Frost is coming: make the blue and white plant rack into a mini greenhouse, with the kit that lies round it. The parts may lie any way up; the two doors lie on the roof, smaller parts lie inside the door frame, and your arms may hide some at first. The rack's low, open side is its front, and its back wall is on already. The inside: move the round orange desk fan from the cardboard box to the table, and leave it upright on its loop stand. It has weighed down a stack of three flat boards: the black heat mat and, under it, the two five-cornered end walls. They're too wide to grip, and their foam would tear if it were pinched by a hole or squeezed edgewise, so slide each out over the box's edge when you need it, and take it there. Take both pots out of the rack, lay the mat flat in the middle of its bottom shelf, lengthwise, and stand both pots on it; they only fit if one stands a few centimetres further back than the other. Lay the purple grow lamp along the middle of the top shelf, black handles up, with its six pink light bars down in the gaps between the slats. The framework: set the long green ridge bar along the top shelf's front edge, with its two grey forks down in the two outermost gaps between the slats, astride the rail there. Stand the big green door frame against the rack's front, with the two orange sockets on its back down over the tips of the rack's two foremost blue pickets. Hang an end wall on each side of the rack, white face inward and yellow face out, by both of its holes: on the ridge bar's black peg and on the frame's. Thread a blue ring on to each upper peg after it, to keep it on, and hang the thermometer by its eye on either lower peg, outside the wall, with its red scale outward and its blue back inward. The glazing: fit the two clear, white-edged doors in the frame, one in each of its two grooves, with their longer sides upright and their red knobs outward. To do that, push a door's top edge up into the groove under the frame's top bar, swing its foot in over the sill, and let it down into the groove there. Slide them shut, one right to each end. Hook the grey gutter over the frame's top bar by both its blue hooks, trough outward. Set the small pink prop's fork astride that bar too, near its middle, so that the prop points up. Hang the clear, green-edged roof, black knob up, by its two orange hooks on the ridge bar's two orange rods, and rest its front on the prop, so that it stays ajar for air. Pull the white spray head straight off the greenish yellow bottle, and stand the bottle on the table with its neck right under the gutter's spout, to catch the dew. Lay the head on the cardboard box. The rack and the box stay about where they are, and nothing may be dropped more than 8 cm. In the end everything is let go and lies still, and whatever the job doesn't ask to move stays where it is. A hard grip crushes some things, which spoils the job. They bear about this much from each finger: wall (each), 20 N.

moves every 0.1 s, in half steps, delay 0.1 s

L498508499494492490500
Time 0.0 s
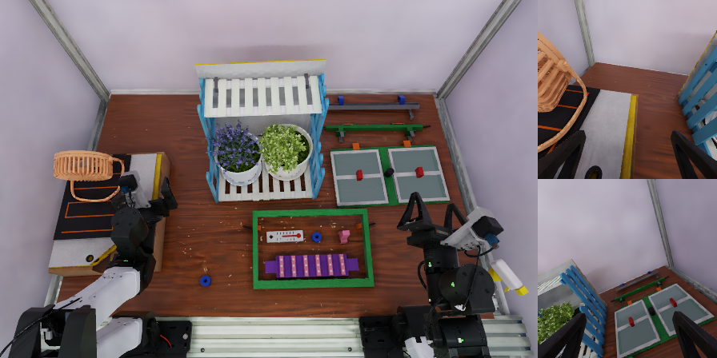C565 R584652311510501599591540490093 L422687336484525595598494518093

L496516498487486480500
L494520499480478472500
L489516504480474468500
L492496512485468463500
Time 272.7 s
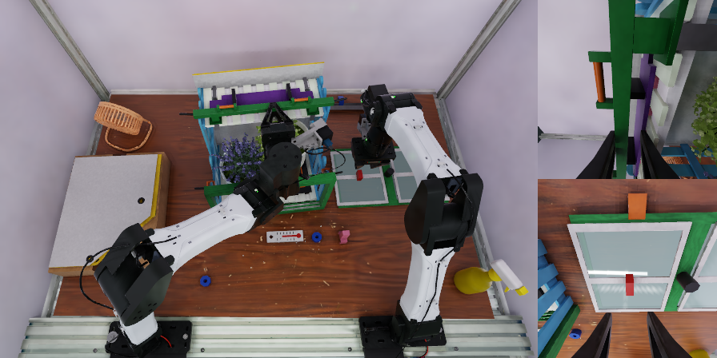C565 R565699353500600497600500505038 L502643361488500599502600500027

L499492502
L500492500
L500492500
L500492500
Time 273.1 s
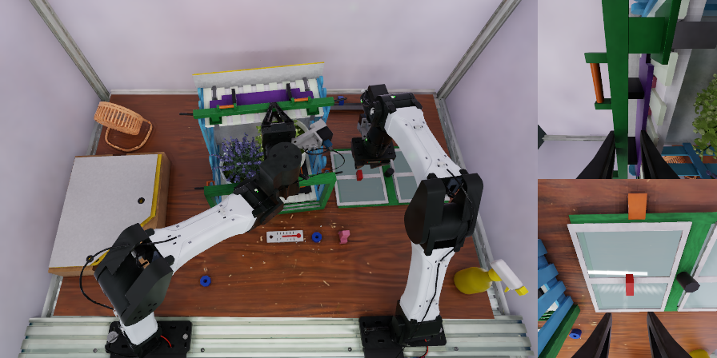C565 R565699353500600497600500505038 L502643361488500599499600500027

L500492500
L500492500
L500492500
L500492500
L500492500
L500492500
L500494500
hold
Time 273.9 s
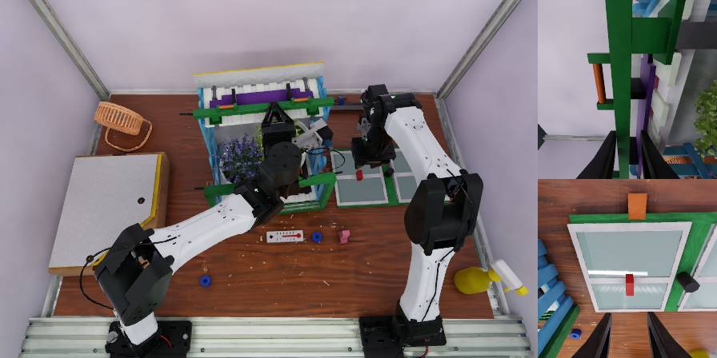C565 R565699353500600497600500505038 L502643361488500599499600500027

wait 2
R503522513504500500500
R505540522509500500500
R505546525509500500500
R503544521509500500500
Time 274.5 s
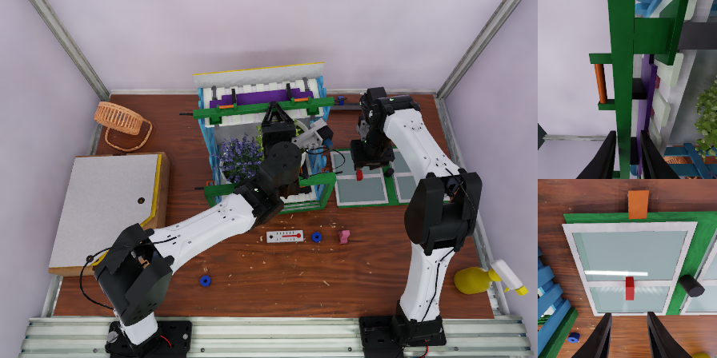C565 R565702353500600497600500505038 L502643361488500599499600500027

R503542517505500498500
R505542509
R505532507
R505528503499500497500
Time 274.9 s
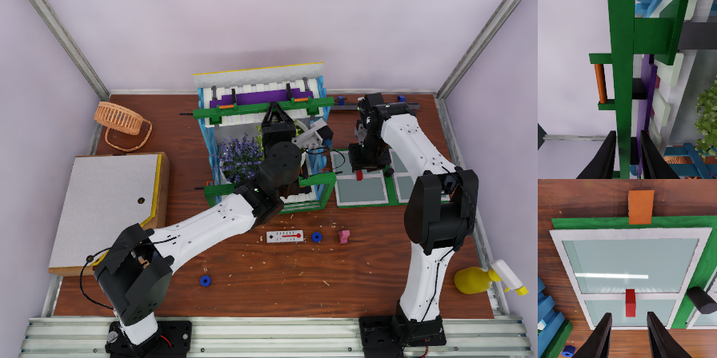C565 R565708354500600499600500505038 L502643361488500599499600500027

R506526501
R505528498496500498500
R507530495
R507528495495500497500
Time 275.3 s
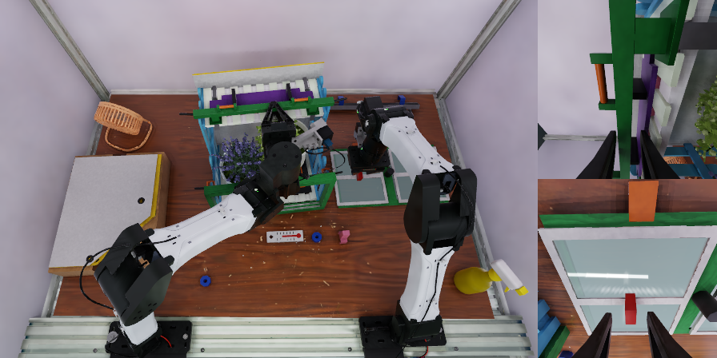C565 R565710353500600498600500505038 L502643361488500599499600500027

R507526495
R505520498
R505516498
R506512501
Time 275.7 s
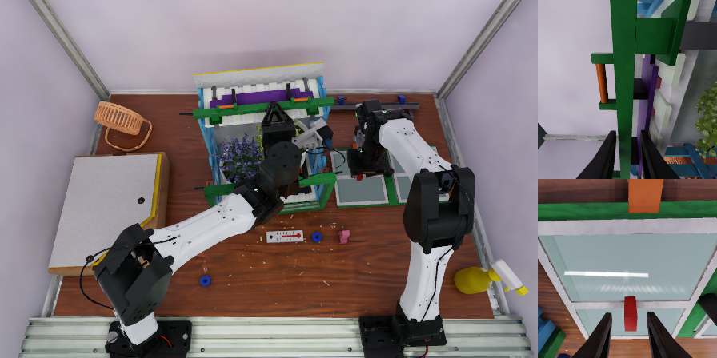C565 R565712352500600496600500505038 L502643361488499599499600500027

R505512503
R506510501
R506510501
R506510501
R504508500
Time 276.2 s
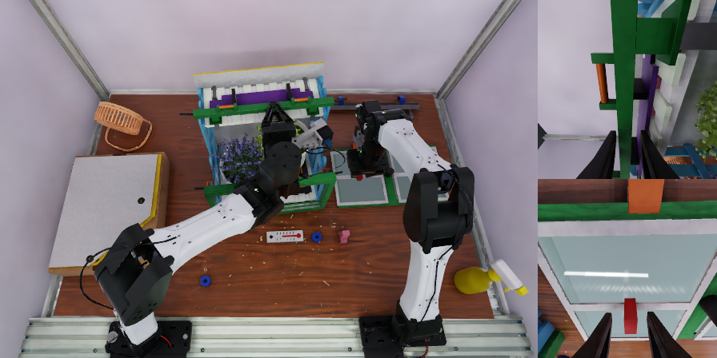C565 R565713352500600496600500505038 L502643361488499599500600501027

R504504500
hold
hold
hold
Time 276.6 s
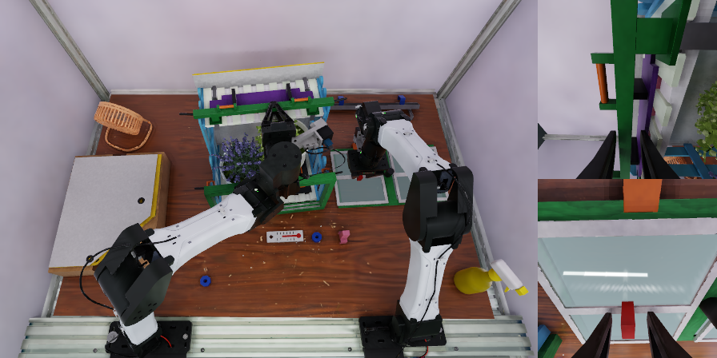C565 R566714352501600496600499505038 L502643361488499599500600501027

R500500500500500500462
R500498500500500500462
R500500500500500500485
R500500500500500500489
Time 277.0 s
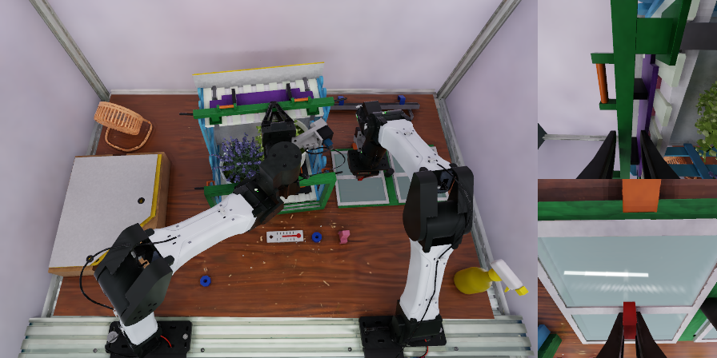C565 R566714352501600496600499505012 L502643361488499599500600501027

R500500500500500500489
R499500502500500500489
R500500500
R500498500
R500500500
hold
R501472489496498500490 L499506470498496499500
R502446479490498497490 L500512442496494500500
R502438479490498497490 L495514437496492500500
